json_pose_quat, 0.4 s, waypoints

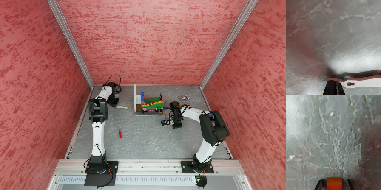R 288 -206 13, 1 0 -100, 99 14 1, 33. L 473 303 21, 1 0 -100, -20 -98 -1, 11. Camera -126 56 892, 64 -1 -77, 0 -100 1
{"right": {"position": [0.288, -0.206, 0.013], "rotation": [0.003, 0.657, 0.754, 0.003], "gripper": 0.033}, "left": {"position": [0.473, 0.303, 0.021], "rotation": [0.003, -0.995, 0.101, -0.005], "gripper": 0.011}}

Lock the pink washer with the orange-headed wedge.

{"right": {"position": [0.286, -0.206, 0.013], "rotation": [-0.001, 0.656, 0.755, 0.000], "gripper": 0.025}, "left": {"position": [0.472, 0.303, 0.019], "rotation": [0.003, -0.995, 0.101, -0.003], "gripper": 0.000}}
